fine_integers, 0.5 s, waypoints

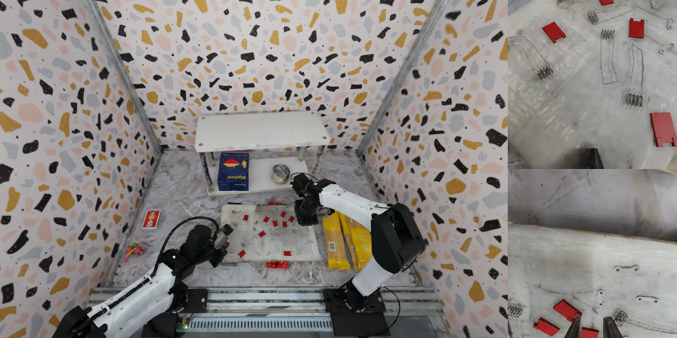R 273 -151 76, 7 5 -100, -99 -13 -8, 18. L 179 148 59, 47 -55 -69, -75 -66 0, 0. Camera -127 57 864, 65 -2 -76, -1 -100 1
27264,-15091,7646,-23061,20106,-364,1789,17940,14751,5893,23841,-10801,10213,0

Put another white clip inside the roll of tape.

26439,-15512,3968,-24045,20612,253,1912,17846,14940,5646,23981,-10814,10097,0
